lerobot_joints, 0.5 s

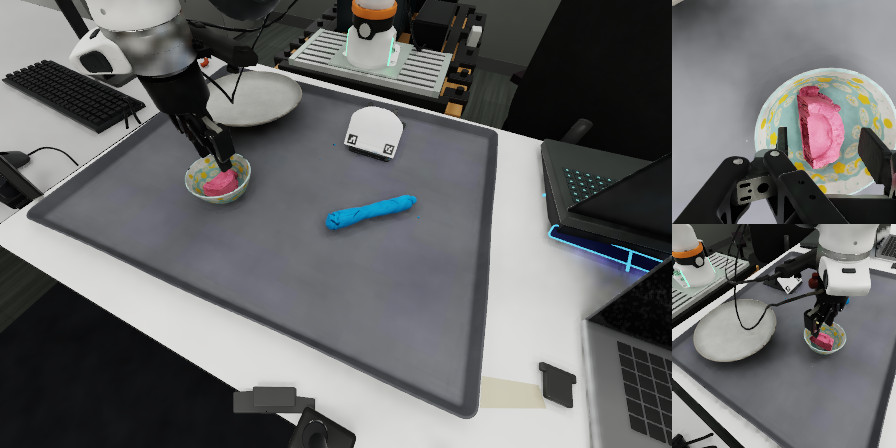R joints 30 40 -41 -97 29 124 -9, 659 -45 81, -4 0 -100, 23 97 -1, 56. Camera 900 302 416, -51 -23 -83, -43 90 2
{"j1.pos": 30.3, "j2.pos": 40.0, "j3.pos": -40.5, "j4.pos": -96.9, "j5.pos": 29.2, "j6.pos": 123.9, "j7.pos": -9.1, "grip.pos": 63}

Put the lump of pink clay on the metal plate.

{"j1.pos": 29.2, "j2.pos": 40.0, "j3.pos": -39.7, "j4.pos": -96.3, "j5.pos": 29.4, "j6.pos": 124.0, "j7.pos": -10.6, "grip.pos": 63}
